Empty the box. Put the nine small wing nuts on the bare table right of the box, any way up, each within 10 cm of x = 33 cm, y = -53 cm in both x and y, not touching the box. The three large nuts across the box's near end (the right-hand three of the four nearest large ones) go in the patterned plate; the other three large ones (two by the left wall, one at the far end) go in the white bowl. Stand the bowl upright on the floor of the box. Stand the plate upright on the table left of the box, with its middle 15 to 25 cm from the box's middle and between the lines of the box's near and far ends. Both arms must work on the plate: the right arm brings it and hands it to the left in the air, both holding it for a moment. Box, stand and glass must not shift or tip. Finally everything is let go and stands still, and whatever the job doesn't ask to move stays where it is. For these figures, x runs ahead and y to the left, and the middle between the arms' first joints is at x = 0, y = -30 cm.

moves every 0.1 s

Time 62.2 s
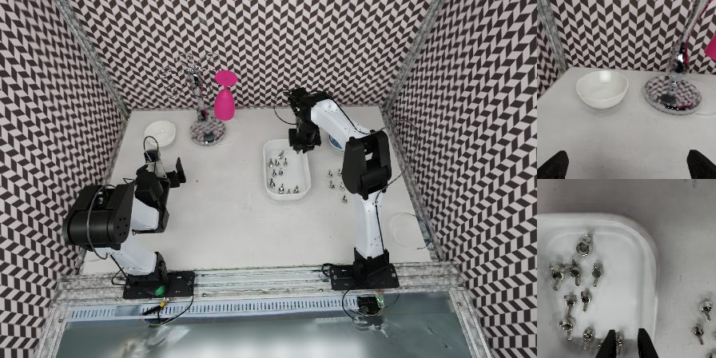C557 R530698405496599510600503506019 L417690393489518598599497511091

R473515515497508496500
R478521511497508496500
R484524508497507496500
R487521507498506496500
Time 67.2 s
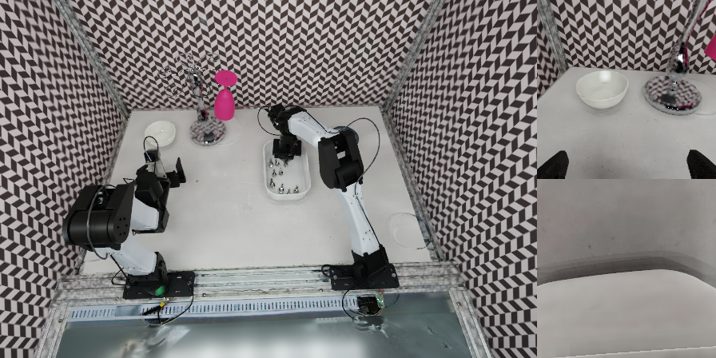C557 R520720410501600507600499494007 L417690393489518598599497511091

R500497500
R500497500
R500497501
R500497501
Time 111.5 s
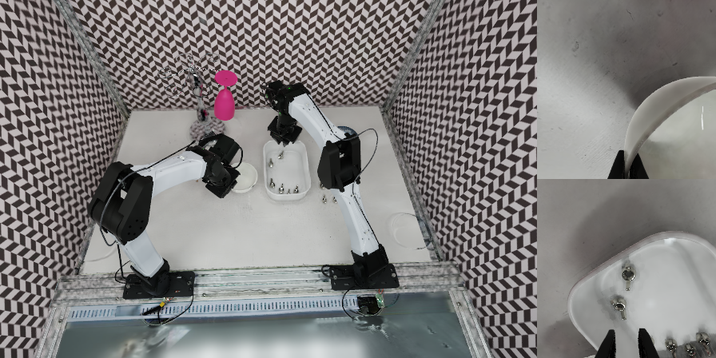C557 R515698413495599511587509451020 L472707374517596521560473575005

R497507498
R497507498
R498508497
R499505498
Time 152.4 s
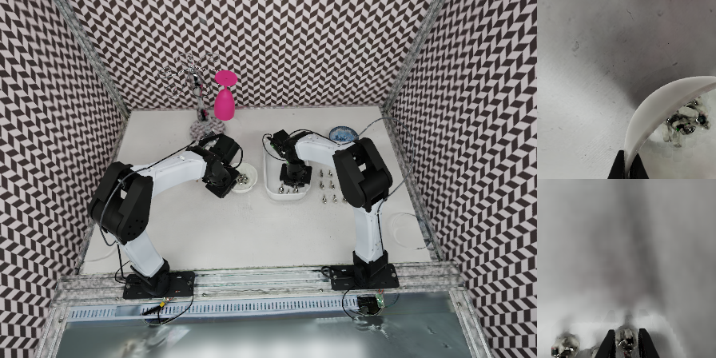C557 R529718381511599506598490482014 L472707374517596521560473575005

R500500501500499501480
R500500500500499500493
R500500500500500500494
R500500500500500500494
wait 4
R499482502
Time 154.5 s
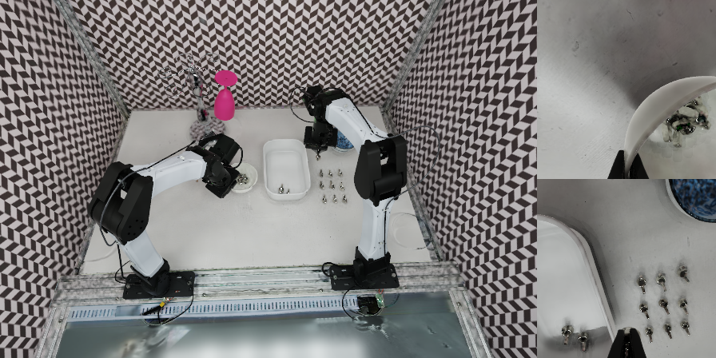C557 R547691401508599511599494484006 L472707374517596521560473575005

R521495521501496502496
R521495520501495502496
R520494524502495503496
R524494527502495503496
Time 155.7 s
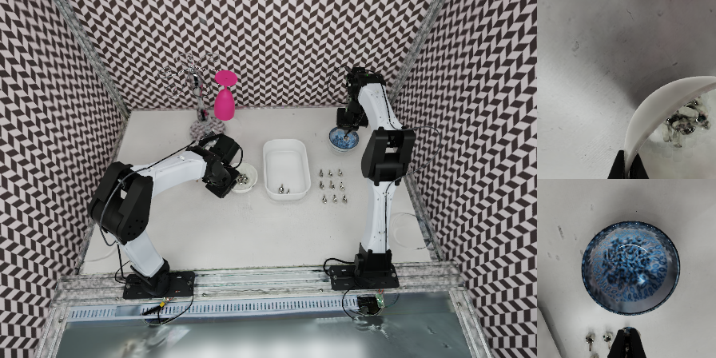C557 R575693425505599516599497488006 L472707374517596521560473575005

R513522522501495503496
R506528514501496503496
R497528510502496503496
R493525513504496503496
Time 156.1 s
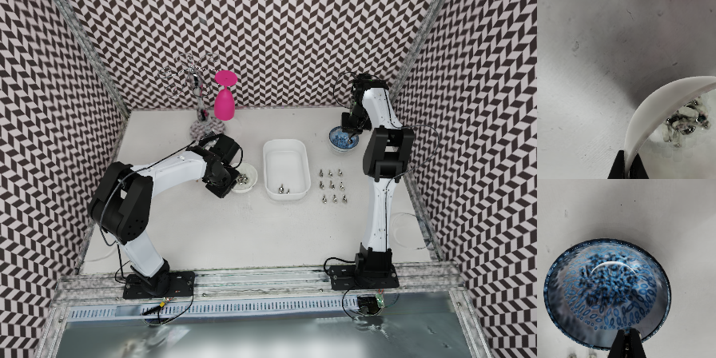C557 R580703427504599513599498490006 L472707374517596521560473575005

R492516515505497503496
R492512515505498502496
R492512513504498502496
R492513510503498502496
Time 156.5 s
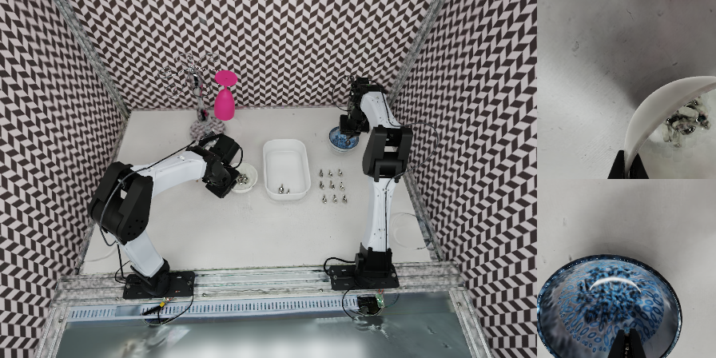C557 R580707429503599516600498491006 L472707374517596521560473575005

R493513508502498502496
R493512507502498502496
R493511508502499503496
R493511507502499503496
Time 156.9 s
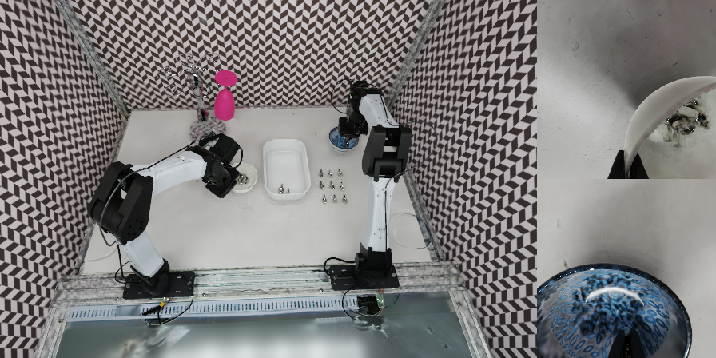C557 R580710430503599516600499491005 L472707374517596521560473575005

R492510507502499502496
R492507506501498502496
R492504506502498502496
R493502506
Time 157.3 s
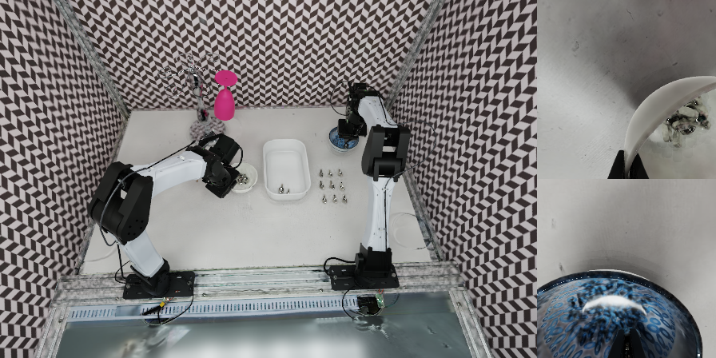C557 R580713430502599515600499492005 L472707374517596521560473575005

R493500506502499502496
R493499505
R493499504
R494499504501499502514
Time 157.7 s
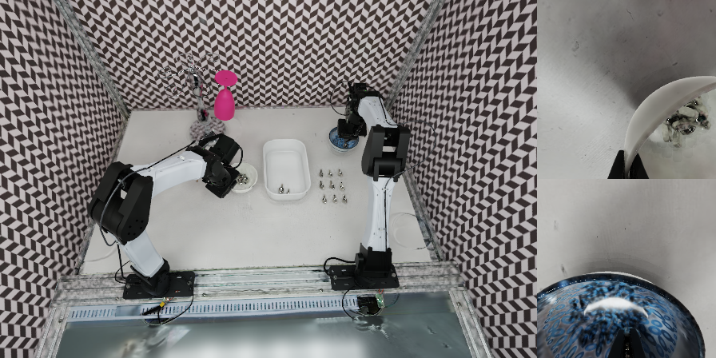C557 R579713431502599516600500492006 L472707374517596521560473575005

R495499504501499501510
R496499504501500501507
R497498503
R497498502
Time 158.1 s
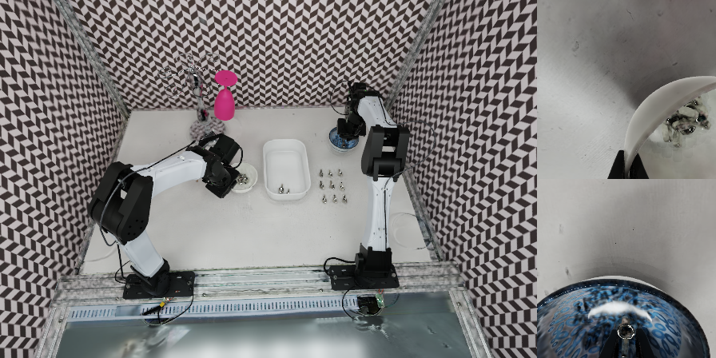C557 R579713432501599517600501492015 L472707374517596521560473575005

R498499501
hold
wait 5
R498482494
R496465489499501500500
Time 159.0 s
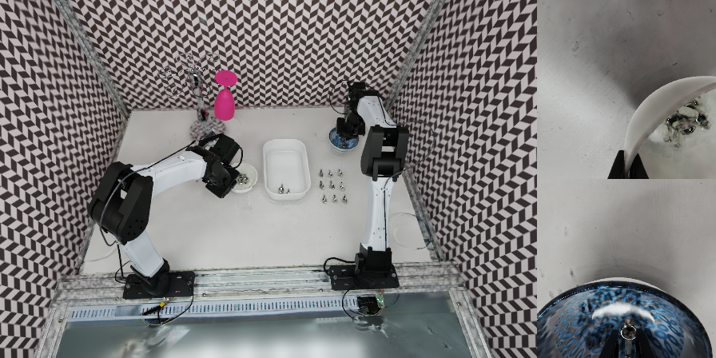C557 R578712432500599517600501492015 L472707374517596521560473575005

R484453478497502500500
R472445469497503500500
R463452463497503500500
R461462463498503500500
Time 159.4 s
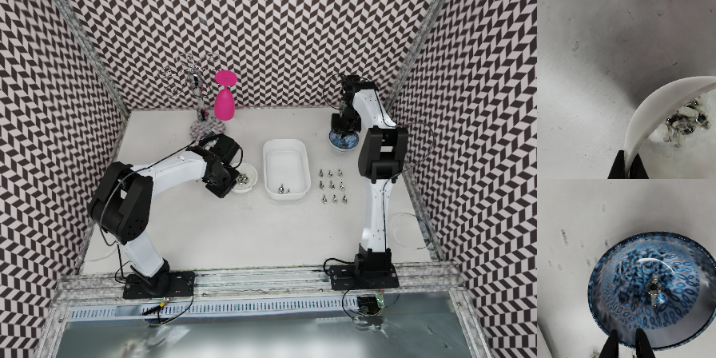C557 R568701425499599514600502492015 L472707374517596521560473575005

R465477463497504500500
R470488466496505499505
R471491468496506499505
R471489469497505498500
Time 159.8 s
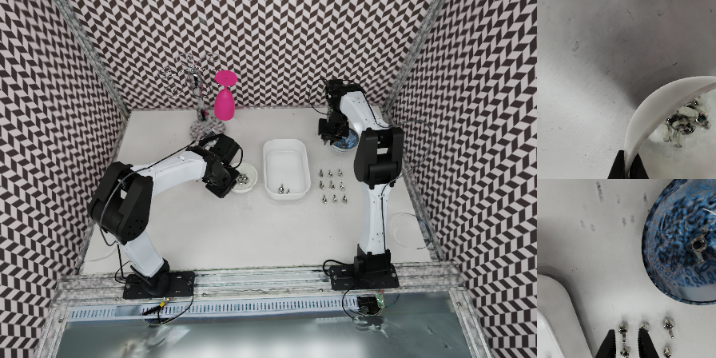C557 R556700415499600508599502490019 L472707374517596521560473575005

R469486469499505498500
R469485469499505498500
R470485469499505499500
R471487470499506499500
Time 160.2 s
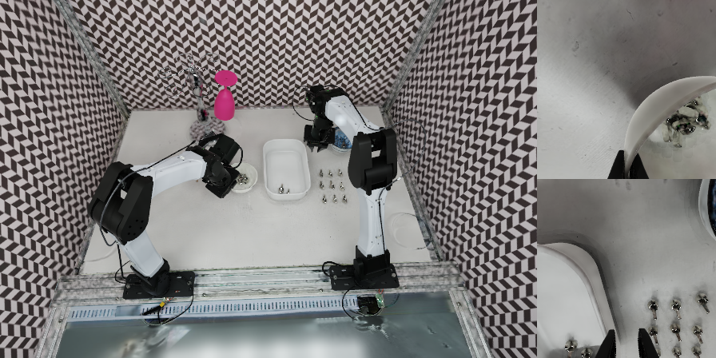C557 R543699406499600505599502488019 L472707374517596521560473575005

R472488469499506499500
R472489469498506499500
R472492469498506499500
R472497469498506499500
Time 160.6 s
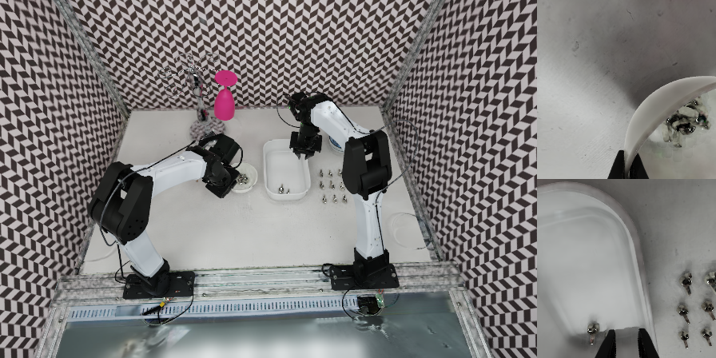C557 R532700398499600502599501486019 L472707374517596521560473575005

R474500468498506499500
R475506472498505499500
R478508478500505500500
R482509483501505500500
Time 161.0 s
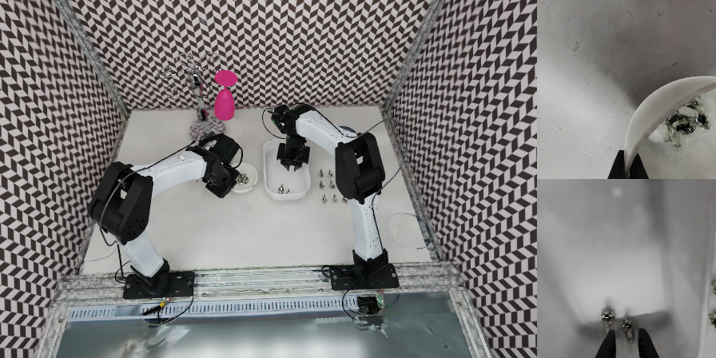C557 R523704389501600497599498484019 L472707374517596521560473575005

R486509486501505501500
R492503492501504501500
R495504494501503501500
R497505494
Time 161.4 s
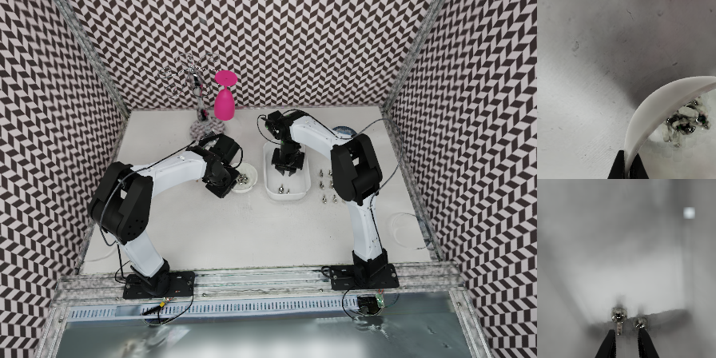C557 R519708386500600497598499480019 L472707374517596521560473575005

R497508492
R497507492
R497506494
R498506494
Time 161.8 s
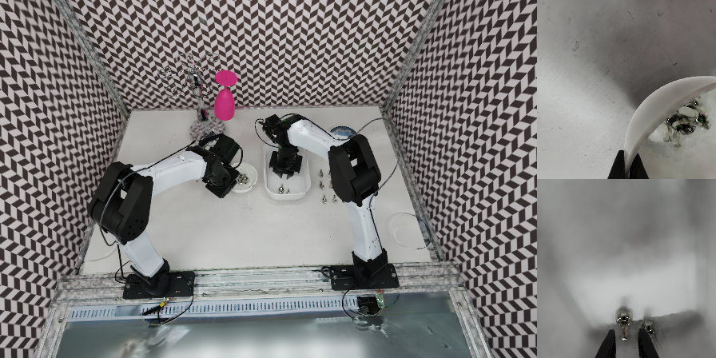C557 R517710385500600498598500480019 L472707374517596521560473575005

R499507493499501499500
R499508492
R500507493
R502507494
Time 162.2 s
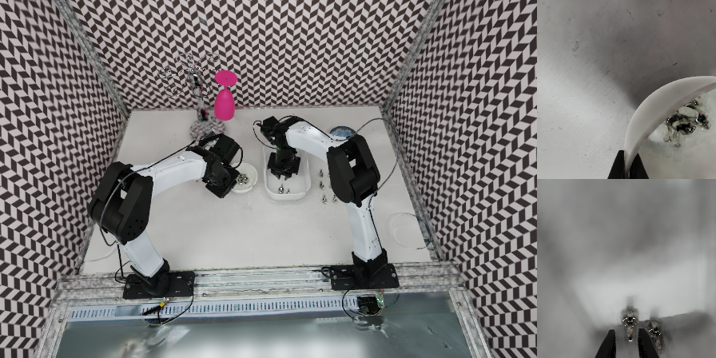C557 R515711384499600498598501479019 L472707374517596521560473575005

R504506494
R505505494
R505505494
R505505494
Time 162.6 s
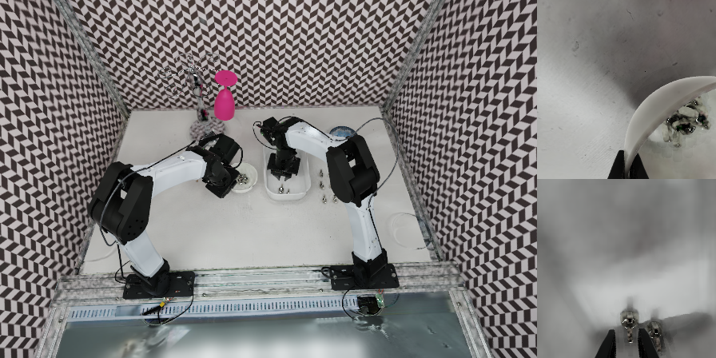C557 R516712384500600498598500479019 L472707374517596521560473575005

R504503495
R503501498
hold
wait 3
R500504499
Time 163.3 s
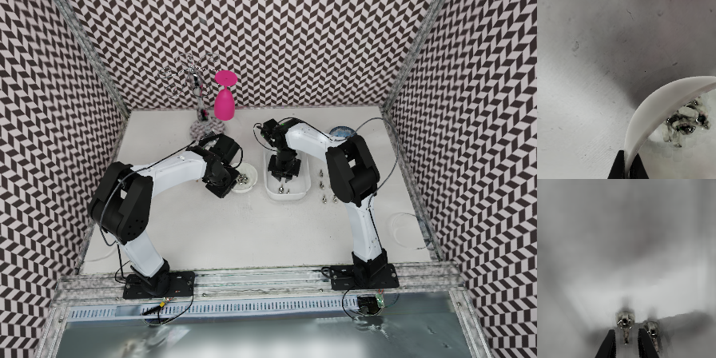C557 R516713383500600497598499479019 L472707374517596521560473575005

R499507499
R498510500
R496509502
R496510502
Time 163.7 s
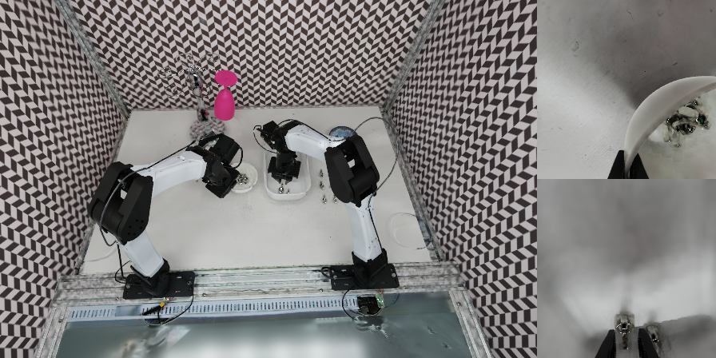C557 R516714382501600496598499479019 L472707374517596521560473575005

R497512501
R498512500
R498510501
R498507502
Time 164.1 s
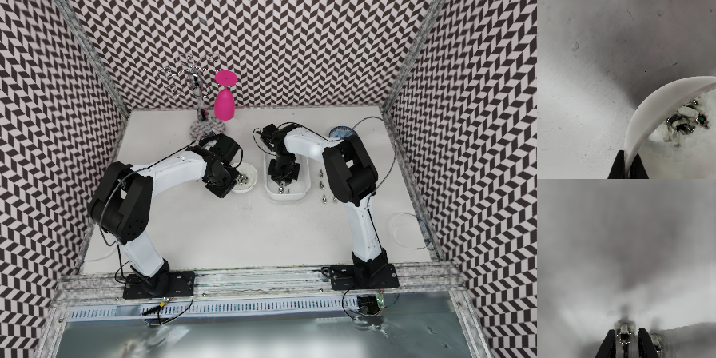C557 R516717382501600496598499479019 L472707374517596521560473575005

R498504502
R498503501
R499503501
R499503501
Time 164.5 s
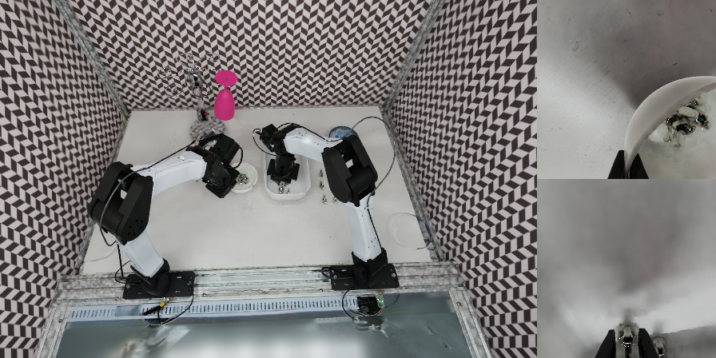C557 R516718382500600497598499479019 L472707374517596521560473575005

R500502501
R500501501501501500481
R500500501501501500481
R500499500501500500492
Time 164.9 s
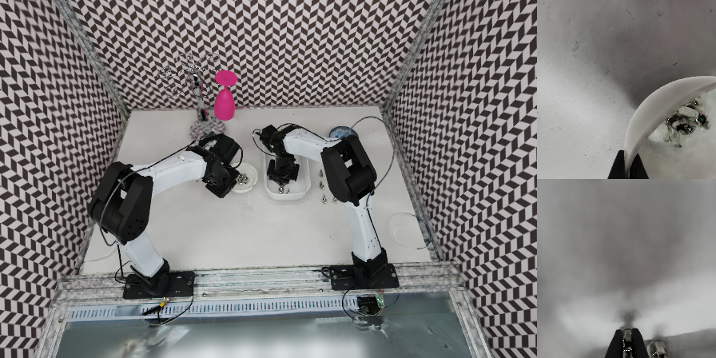C557 R516718382501600497598499479009 L472707374517596521560473575005

R500499500500500500492
R500499500500500500492
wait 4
R507485505501500500492
R514471510
R524452516503499500492
R530435522506498501492
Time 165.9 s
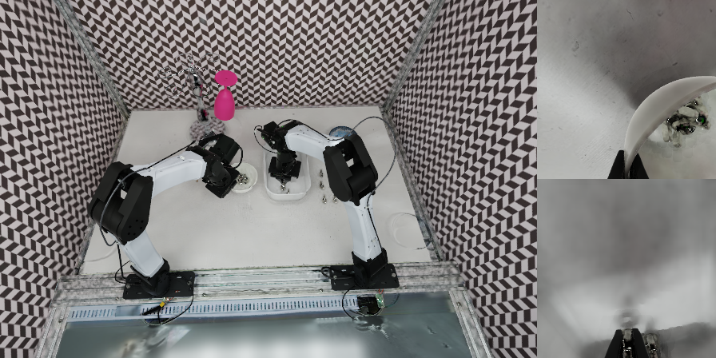C557 R518714385501600497598498478009 L472707374517596521560473575005

R535424524507497501492
R535420521507495500492
R538426519506494499492
R542434516504494498492
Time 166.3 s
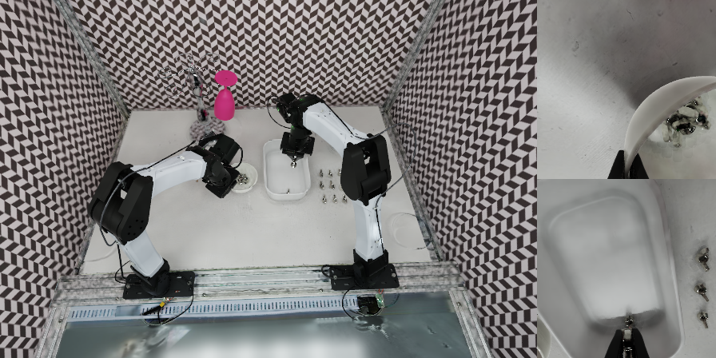C557 R527693395499600506598502479009 L472707374517596521560473575005

R546454516502495497492
R546469516502495498492
R545484516501495498492
R543491518501494498492
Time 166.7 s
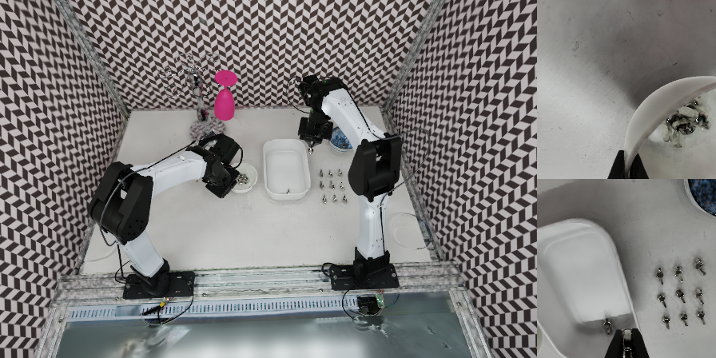C557 R541684402501600510598501480009 L472707374517596521560473575005

R540492524503494499492
R539496526503494499492
R527498518502495499492
R527498519502495500492
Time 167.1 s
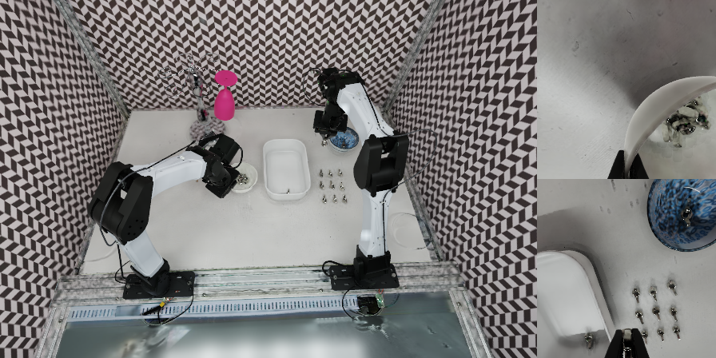C557 R552684409502599512598501482009 L472707374517596521560473575005

R529496522503495500492
R535495527505495500492
R528497519503496501492
R529498519503496501492
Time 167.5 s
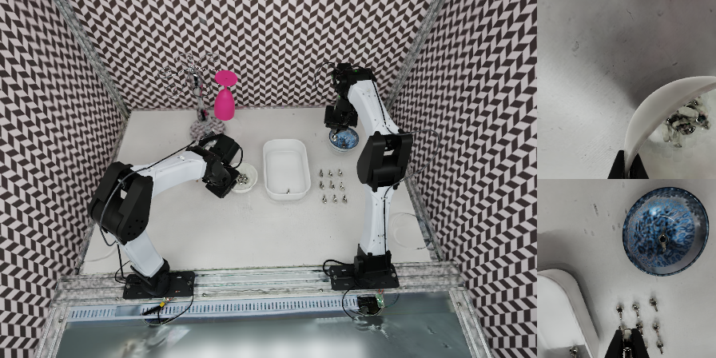C557 R562684416503599515599500483009 L472707374517596521560473575005

R528498523503495501492
R532499527504495501492
R528513525504495501492
R522526520503495501492
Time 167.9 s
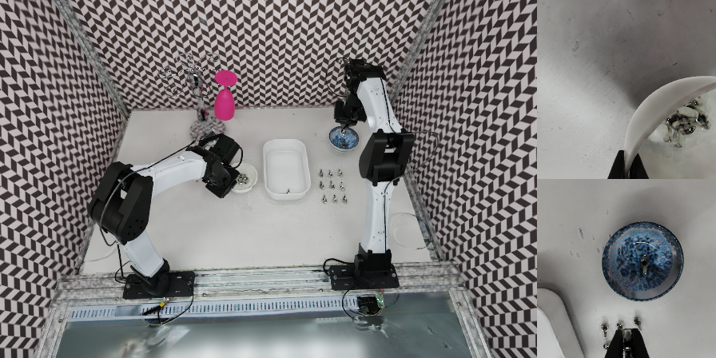C557 R571686423503598517599499485009 L472707374517596521560473575005

R513533519503495502492
R507536522505495502492
R503534523507496502492
R501531522507496502492
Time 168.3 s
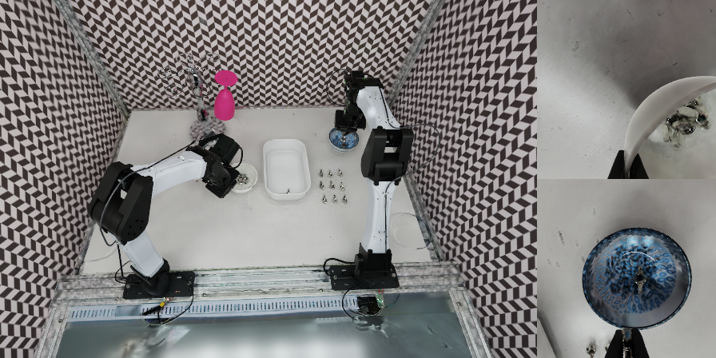C557 R573698426503599517599499488009 L472707374517596521560473575005

R501524521508497502492
R501514520508497502492
R501511517506498502492
R501509515505498502492
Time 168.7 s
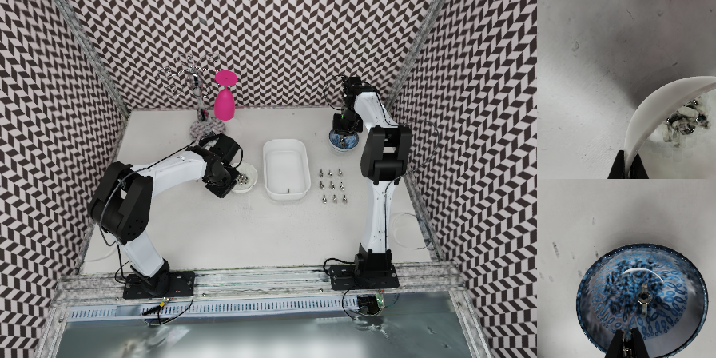C557 R573704429503598521599499489009 L472707374517596521560473575005

R501511513504498502492
R501513510503498502492
R501512508502498502492
R501511508502498502492
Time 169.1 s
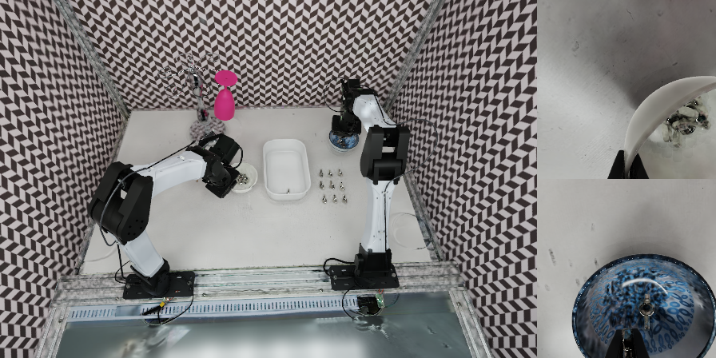C557 R573707430503597522599499490009 L472707374517596521560473575005

R501510509502498502492
R501509508502498502492
R501507506502498502492
R501505505502498502492
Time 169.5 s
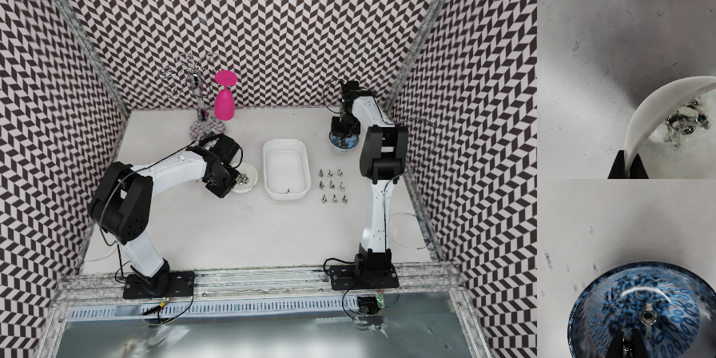C557 R573709431503597523600499490009 L472707374517596521560473575005

R501502505502499502492
R501500506502499502492
R501500506502499502492
R501500505502499502492
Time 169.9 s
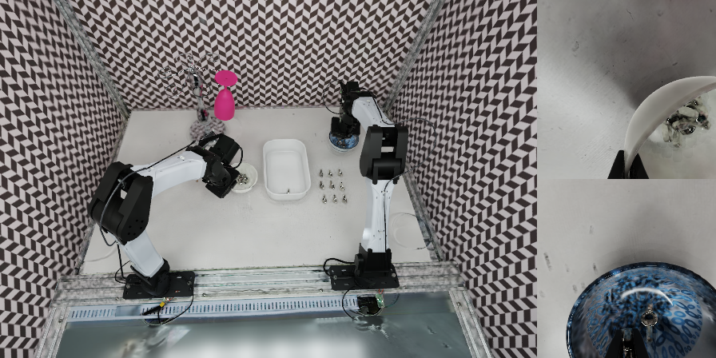C557 R573709431502597523600500490009 L472707374517596521560473575005

R501500505502499502514
R502500504501499502508
R502500502500499501505
hold
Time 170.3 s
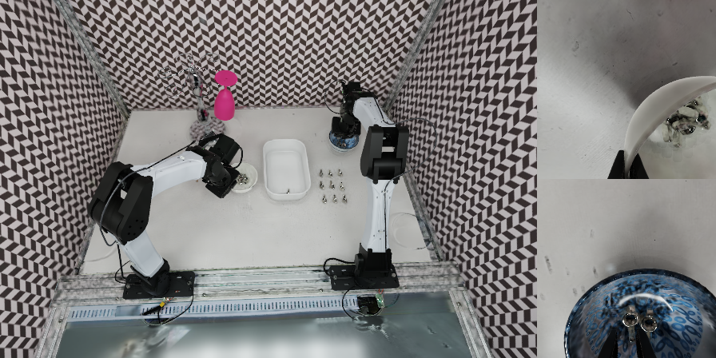C557 R573710432501597524600502491017 L472707374517596521560473575005

R500498501
R499497501
R499497500
hold
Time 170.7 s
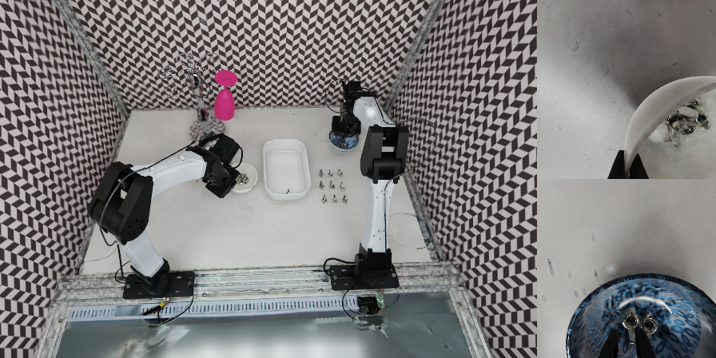C557 R573709433500597525600502492016 L472707374517596521560473575005

R500500498
R500500498
hold
hold
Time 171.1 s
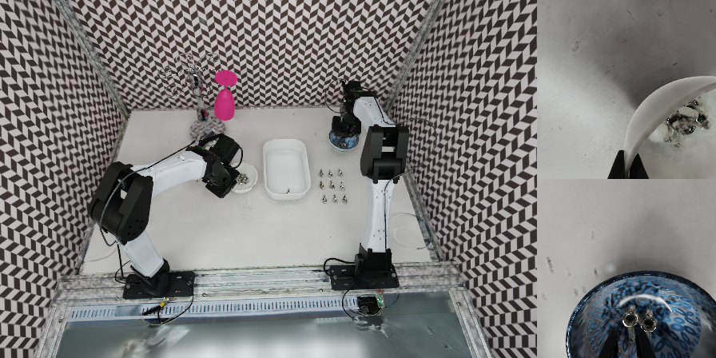C557 R573709432500597524600502492016 L472707374517596521560473575005

hold
hold
R496483492499500500500
R492465484497499500500
R483461475496499500500
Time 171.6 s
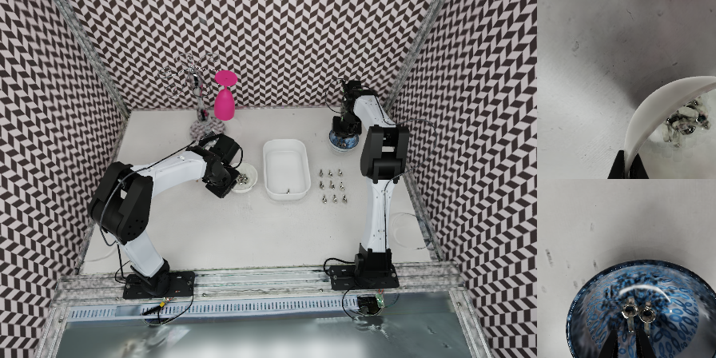C557 R573709431500598521600501492016 L472707374517596521560473575005

R476460470496498500500
R468463465496498500500
R474472470496499500500
R475483469495500500500
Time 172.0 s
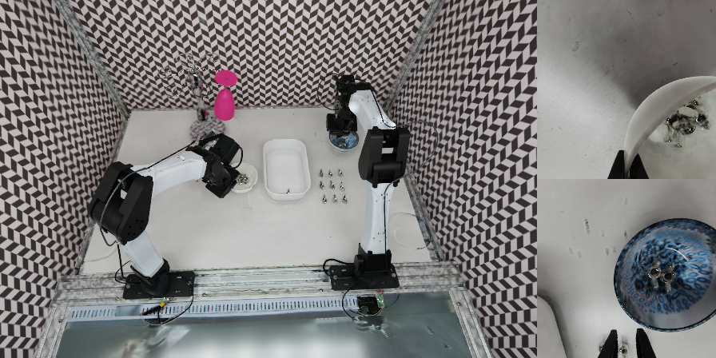C557 R564699423499599517600502496016 L472707374517596521560473575005

R475490467494501499500
R470492463494501499500
R474489471496501499500
R474486472497501499504
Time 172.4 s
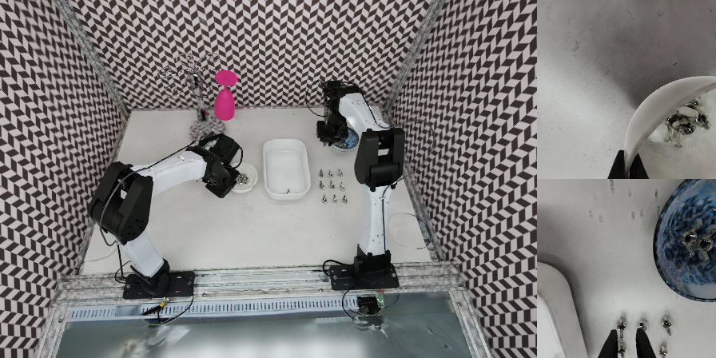C557 R555699414499600510600501499017 L472707374517596521560473575005

R476487472497502499500
R472489465496501499500
R477489470497501499500
R476489470497501499500
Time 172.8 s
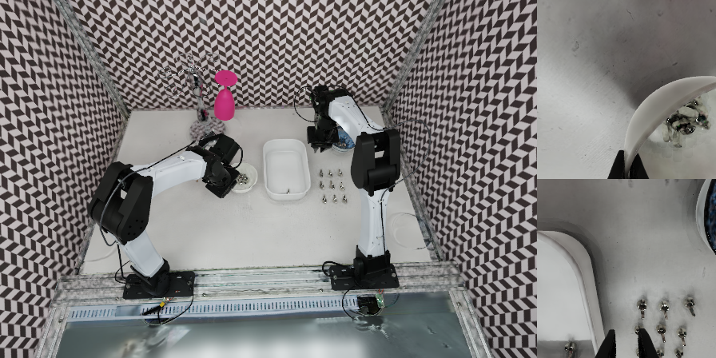C557 R547699406499600505600501501019 L472707374517596521560473575005

R476489470497502499500
R472490465495502499500
R477490470496501499500
R477493469496501500500
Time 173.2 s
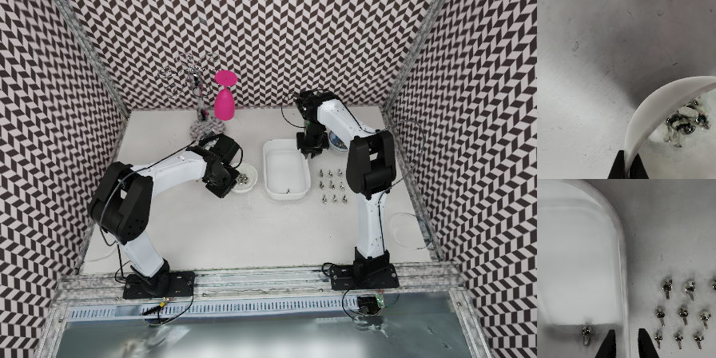C557 R538699398500600500600500503019 L472707374517596521560473575005

R478497467495502500500
R474500463494502500500
R477497470496501500500
R479503471496501500500
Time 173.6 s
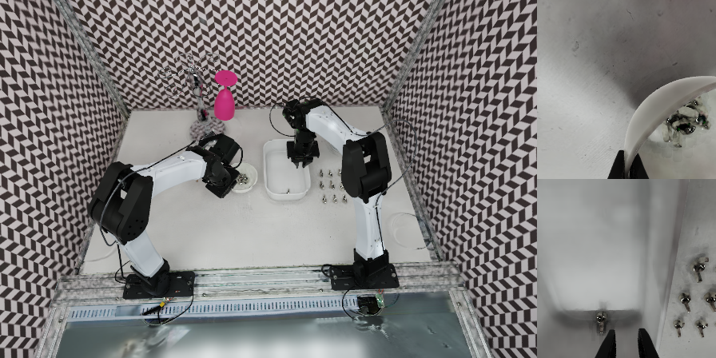C557 R530701390501600495600499505019 L472707374517596521560473575005

R482508472496502500500
R483512472496502500500
R481510477497501501500
R487504486
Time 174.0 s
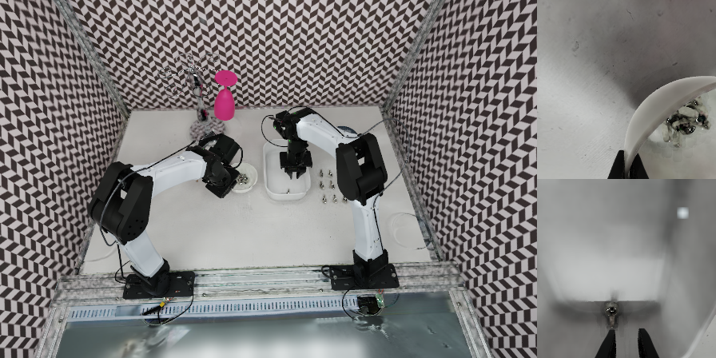C557 R525706382502599489600498506019 L472707374517596521560473575005

R491504490
R494507490
R494508489499502500500
R493506490
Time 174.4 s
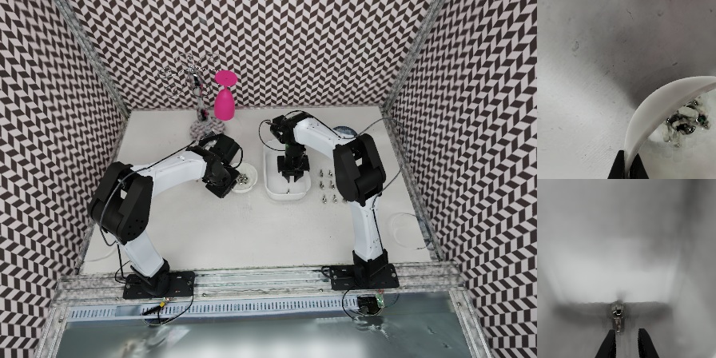C557 R523709380502599488600499505019 L472707374517596521560473575005

R494505491
R495507490
R496508490
R495507491499501500500
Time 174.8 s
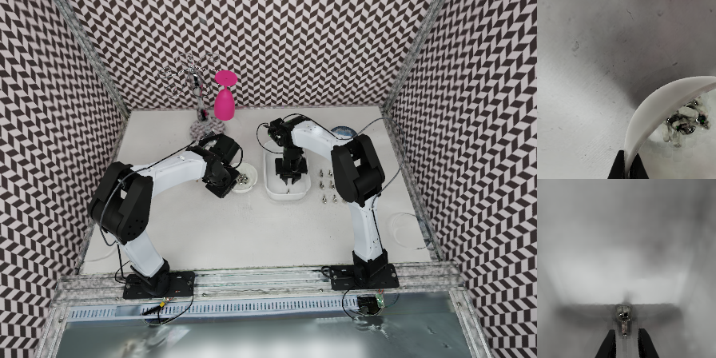C557 R521710379501599488600499505019 L472707374517596521560473575005

R496506491
R498505492
R500505492
R501504493
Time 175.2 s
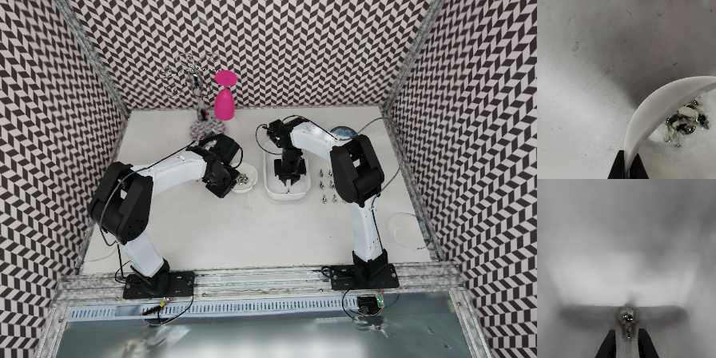C557 R521711378501599489600500505019 L472707374517596521560473575005

R501503493
R501503493
R501503492
R500501494
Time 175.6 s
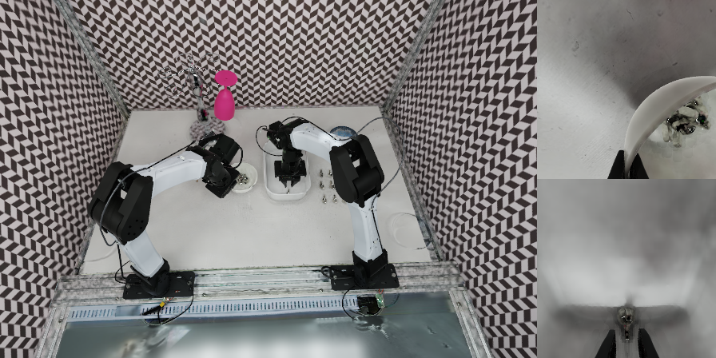C557 R521712377502599487600499505019 L472707374517596521560473575005

R500499497
R500498499
R500498500
R500498500
